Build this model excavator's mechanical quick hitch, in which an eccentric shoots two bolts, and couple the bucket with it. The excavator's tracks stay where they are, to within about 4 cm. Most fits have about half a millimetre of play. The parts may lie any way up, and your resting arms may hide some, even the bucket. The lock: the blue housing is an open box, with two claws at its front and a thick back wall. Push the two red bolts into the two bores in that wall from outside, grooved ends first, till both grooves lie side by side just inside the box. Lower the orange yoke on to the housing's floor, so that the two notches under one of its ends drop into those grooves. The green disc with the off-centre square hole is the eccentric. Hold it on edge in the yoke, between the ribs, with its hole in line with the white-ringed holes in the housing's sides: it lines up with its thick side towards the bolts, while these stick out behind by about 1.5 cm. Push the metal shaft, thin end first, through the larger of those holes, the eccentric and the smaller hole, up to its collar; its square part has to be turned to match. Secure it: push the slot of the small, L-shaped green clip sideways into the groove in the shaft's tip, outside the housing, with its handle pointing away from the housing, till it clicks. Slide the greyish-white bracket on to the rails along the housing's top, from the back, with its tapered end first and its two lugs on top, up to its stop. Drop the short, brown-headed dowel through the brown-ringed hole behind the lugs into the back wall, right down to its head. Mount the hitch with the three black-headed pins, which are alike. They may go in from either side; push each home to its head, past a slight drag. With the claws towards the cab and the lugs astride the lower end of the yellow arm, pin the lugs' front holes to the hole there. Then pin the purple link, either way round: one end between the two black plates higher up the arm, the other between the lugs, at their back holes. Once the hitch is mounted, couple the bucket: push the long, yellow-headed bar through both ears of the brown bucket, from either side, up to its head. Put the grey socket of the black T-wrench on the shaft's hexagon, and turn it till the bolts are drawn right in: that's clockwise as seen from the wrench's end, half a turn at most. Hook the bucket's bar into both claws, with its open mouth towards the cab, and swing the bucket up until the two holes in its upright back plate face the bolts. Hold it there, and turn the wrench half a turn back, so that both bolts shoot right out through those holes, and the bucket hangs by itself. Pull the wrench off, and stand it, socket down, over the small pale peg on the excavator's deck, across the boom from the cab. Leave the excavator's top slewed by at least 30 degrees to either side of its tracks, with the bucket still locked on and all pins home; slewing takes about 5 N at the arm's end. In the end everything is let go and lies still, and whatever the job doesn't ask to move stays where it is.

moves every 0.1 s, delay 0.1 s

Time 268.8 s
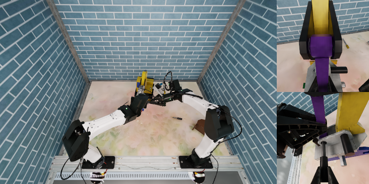C550 R522662367408538493514550585013 L507656376517540590598501481014

hold
R498501501
R497501501
R495500502
R494501502
R493501502
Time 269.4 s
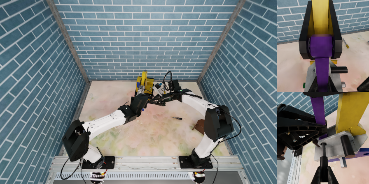C550 R521662367408537493514551585013 L507656376517540590598501481014

R493501501
R493501501
R493501501
R493501501
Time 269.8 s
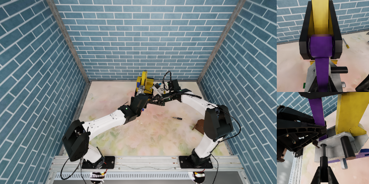C550 R521662367408537493514552584013 L507656376517540590598502481014

R493501502
R493501501503499500490
R493501502503499500490
R494501501
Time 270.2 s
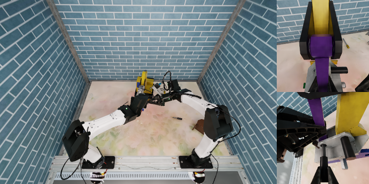C550 R520662367407537493514553584013 L507656376516540590598502481014

R496501501
R496501501
R496501501
R496501501
R496501501
R497501501
R496501501
R496501501
R497501501
R497501501
R496500501498501501490 L502500499
R496499500494501502490 L503500498499501499490
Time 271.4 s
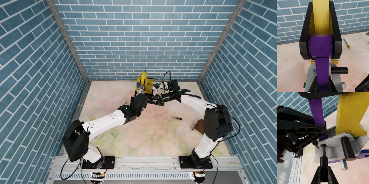C550 R520662367407537493514553584013 L506655376516540590598502482014

R496500501492502502490 L503500498
R497500501492502502490 L502500498
R499500500500501501490 L502500498
R500500500508501499490 L502500498
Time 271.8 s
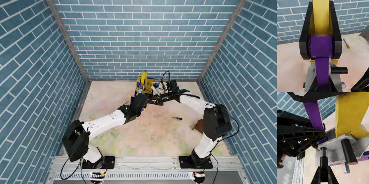C550 R518662368407536492515557581013 L506656376516540590598501482014

R500500499514500498490 L502500498
R501500498517501497490 L502500498
R502500498510501498490 L502500498
R502499498502501499490 L502500498
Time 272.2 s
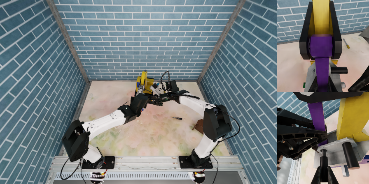C550 R517662368407537495515550585013 L506655376516540590598501482014

R503500498497501500490 L502500498
R504500499494501500490 L502500499
R504500499495501500490
R504500499496500500490
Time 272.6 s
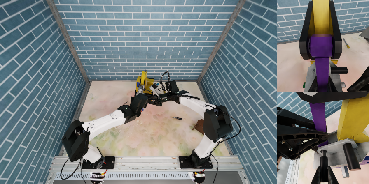C550 R516662368407537496515549586013 L506656376516540590598501482014

R504500499496500500490
R504500499497500500490
R504500499497500500490
R504500499
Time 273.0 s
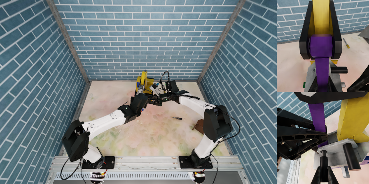C550 R516662368407537495516550585013 L506656376516540590598501482014

R504500499
R504500499
R503500499
R502500498
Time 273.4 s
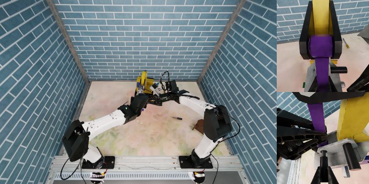C550 R517662368407537495516551584013 L507656376517541590598501481014

R501500498
R500500498
R500500498
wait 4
R499500499
R497500500
R495500501
R494500502
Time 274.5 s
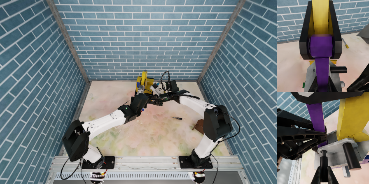C550 R517662368407537494516552584013 L507656376517541590598500481014

R493500503
R491500504
R490500504
R489500504
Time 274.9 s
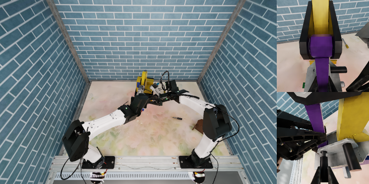C550 R517662368407536493515554583013 L507655376517541590598500481014

R489500504503501499490
R489500504503501499490
R489500504504501499490
R490500504504501499490
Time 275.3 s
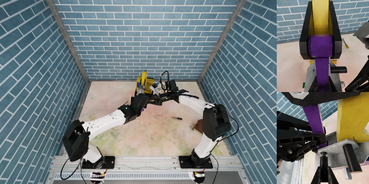C550 R516662368407536492515555582013 L507655376517541590598501481014

R490500504505501499490
R490500504505501499490
R491500504505501499490
R493500504504501499490
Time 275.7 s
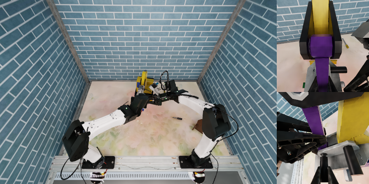C550 R515662368407536493515555582013 L507655376517540590598501481014

R496500503
R498500503
R498500503
R499500502
R499500502
R499500502
R499500502
R499500502
R499500502
R499500502
R499500502
R502500501500501500490
R505500500499500500490
R505500501499500500514
R506500501499500500514
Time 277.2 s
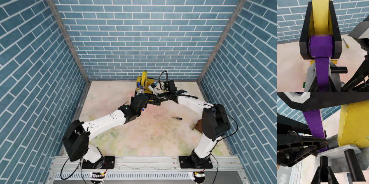C550 R514662368407536493515554583014 L507655376517540590598501481014

R507500500499500500512
R510500499
R518500497500500500500
R526500494
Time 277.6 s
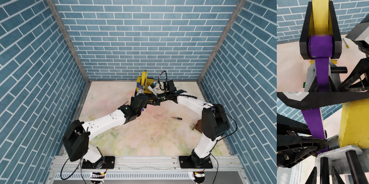C550 R513663368407537493515554583026 L507655376517540590598501481014

R540504493503500498500
R551507491505501497500
R544505491504501498500
R542507490508501497500
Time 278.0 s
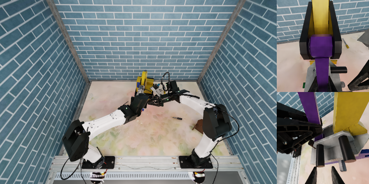C550 R521665368408539494516551584026 L507655376517540590598501481014

R543511491511502495500
R548516491513503493500
R552518493514504492500
R551519493514503491500
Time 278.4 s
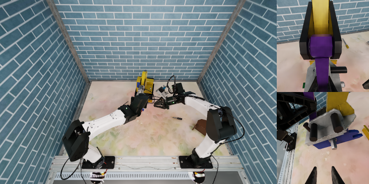C550 R531670366410545499521543588026 L507655376517540590598501481014

R550521491514502490500
R539516491511501492500
R539516490510501492508
R540517489509500492508
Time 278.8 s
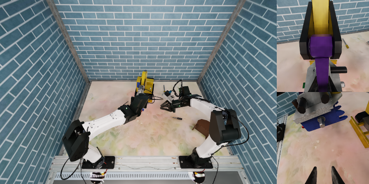C550 R543677366415552507526530592028 L507655376517540590598501481014

R547520488509501491505
R538514489506501493500
R537515488506500493500
R538516487506499493500
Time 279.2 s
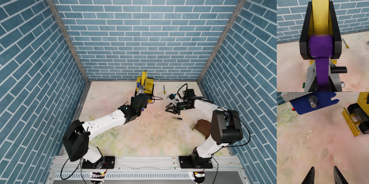C550 R553684366420558513530520593034 L507655376517540590598501481014

R544521485506499492500
R536517486503500494500
R535519485502498494500
R536522485501497494500
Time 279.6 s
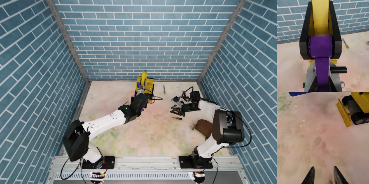C550 R564688366425563519531509595034 L507655376517540590598501481014

R541527483500497493500
R534521484499499495500
R529518483499498496500
R526516483499497497500
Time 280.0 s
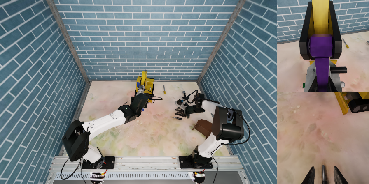C550 R574695366430568520530503595034 L507655376517540590598501481014

R526517482498498498500
R525515483497499498500
R520510484498498499500
R516507485497498500500
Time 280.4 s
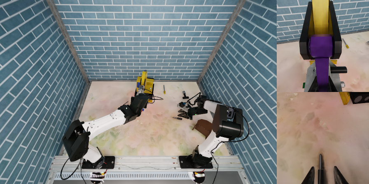C550 R581700365433571520528500596034 L507655376517540590598501481014

R514505486497500501500
R513503487497501501500
R512502487497501502500
R512503487496501502500
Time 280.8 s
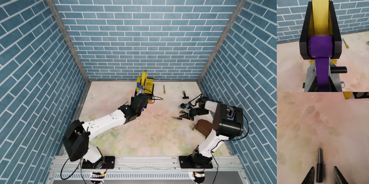C550 R584702365434573519526498597034 L507655376517540590598501481014

R513504488495502502500
R510501488495502503500
R507499488496502503500
R505497487496502503500
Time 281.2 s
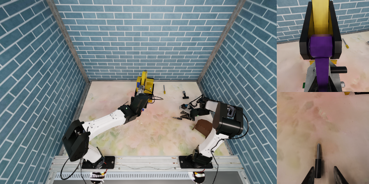C550 R586704365435573519526498597034 L507655376517540590598501481014

R504497487496502503500
R504497487496502503500
R504497487496502504500
R502497488496502504500
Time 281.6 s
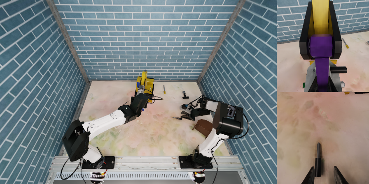C550 R587704364435573519526498596034 L507655376517540590598501481014

R499497490497501503500
R496497493498500503500
R496497495
R497497498
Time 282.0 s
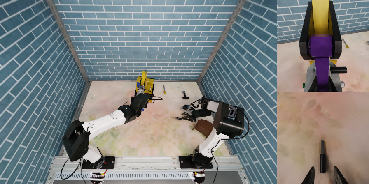C550 R588704362434573517527502596034 L507655376517540590598501481014

R498497501
R500497502
R500497502
R501498502
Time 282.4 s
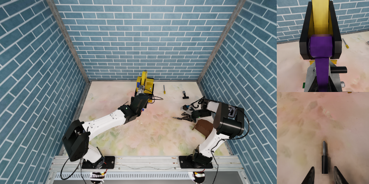C550 R587704361433572517527503596034 L507655376517540590598501481014

R501499502
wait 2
R500505502
R499511503501499499500
R499516503
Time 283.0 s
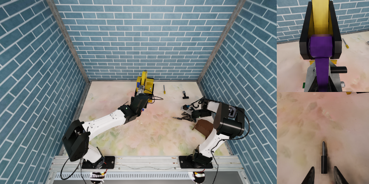C550 R587703361433572518527502596034 L507655376517540590598501481014

R498521502
R498523501
R498520500
R498517500
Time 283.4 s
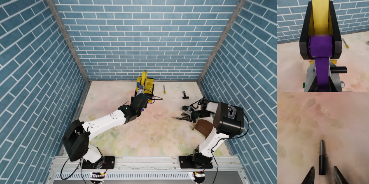C550 R587707362433572519527500596034 L507655376517540590598501481014

R498516500
R498518499
R497518498
R497517498497500501500
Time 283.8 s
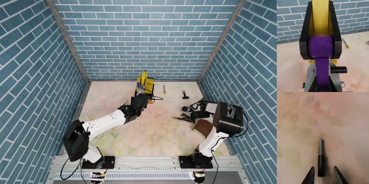C550 R588709362433572520527499596034 L507655376517540590598501481014

R497515498497500501500
R497512498497500501500
R497510497497500501500
R497509497497500500500
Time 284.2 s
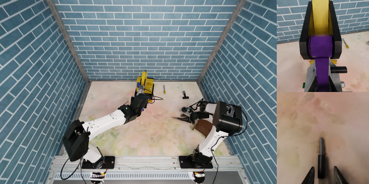C550 R588711362433572520527499596034 L507655376517540590598501481014

R497509497497500501500
R497509497497500501500
R497508498
R497505499
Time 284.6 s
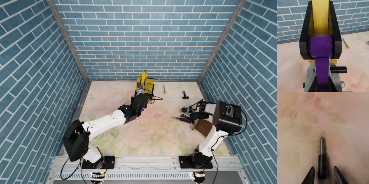C550 R587713362433572519527501596034 L507655376517540590598501481014

R498502500
hold
hold
hold
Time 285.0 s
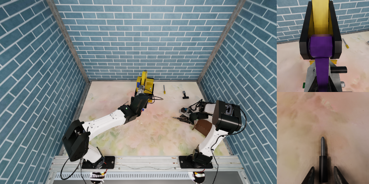C550 R587713362433572518527502596034 L507655376517540590598501481014

R500500500500500500472
R500500500500500500472
R500500500500499500487
R500500500500499500494
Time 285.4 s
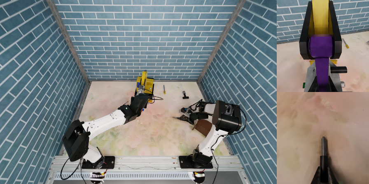C550 R587713362433572518528502596013 L507655376517540590598501481014

R500500500500499499494
R500500500500499499494
R499490497498500500490
R498480493495501501490
R494466496495501500490
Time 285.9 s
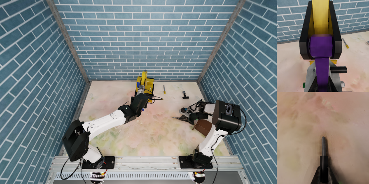C550 R586713361432572516527504596013 L507655376517540590598501481014

R491453502497502499490
R480444508
R471442509499502498490
R463443508498502498490
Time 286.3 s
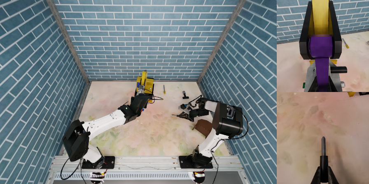C550 R581701362432572515526505596013 L507655376517540590598501481014

R460443509498503498490
R461442510498503498490
R461442511499504498490
R462442512500503499490
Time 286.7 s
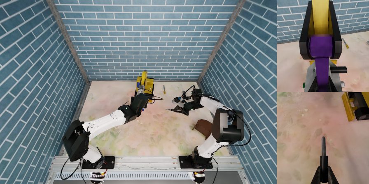C550 R566684365431572512523505597013 L507655376517540590598501481014

R461442512501503499490
R462440512502502500490
R461439512503502501490
R461440512502502502490
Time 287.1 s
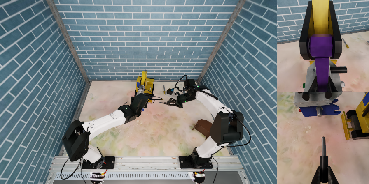C550 R551667369430571511519504598013 L507655376517540590598501481014

R461444513501502502490
R462450514500502503490
R464454514499502503490
R473463512500503502490
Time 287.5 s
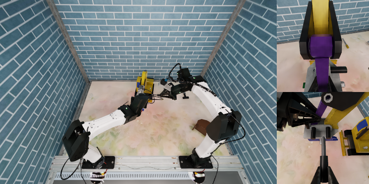C550 R537649372427567510516502599013 L507655376517540590598501481014

R481470510501503502490
R493483506501503500490
R499491506501503499490
R502494506502503499490
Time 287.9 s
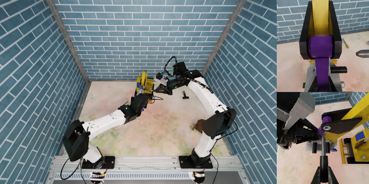C550 R530641374425565509515504599013 L507655376517540590598501481014

R502495506503503499490
R502494507504503500490
R502493507504502500490
R501493507505502500490
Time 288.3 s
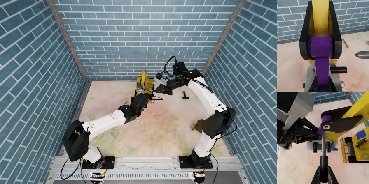C550 R530641374425566508516506598013 L507655376517540590598501481014

R501493506504501500490
R501495504503501500490
R501496502
R501498501
